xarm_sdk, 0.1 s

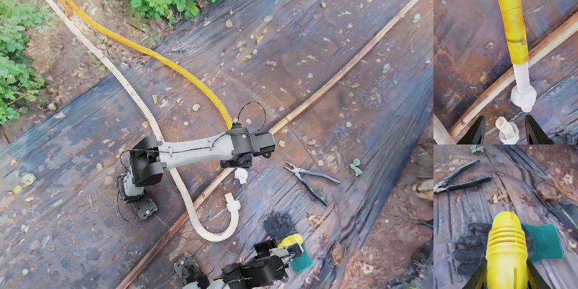R 299 -272 99, 76 -18 -63, -23 -97 0, 42. L 352 48 114, 1 5 -100, 77 -64 -2, 45. Camera 179 -75 1002, 18 22 -96, 79 -62 0
right.set_servo_cartesian([299.0, -272.0, 98.6, 179.8, -51.0, -13.3])
right.set_gripper_position(385)
left.set_servo_cartesian([351.9, 48.2, 113.9, -178.8, -2.7, 50.4])
left.set_gripper_position(417)

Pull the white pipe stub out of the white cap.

right.set_servo_cartesian([303.1, -273.0, 90.1, 179.7, -52.3, -13.1])
right.set_gripper_position(258)
left.set_servo_cartesian([353.0, 47.5, 113.8, -179.0, -2.7, 50.4])
left.set_gripper_position(420)
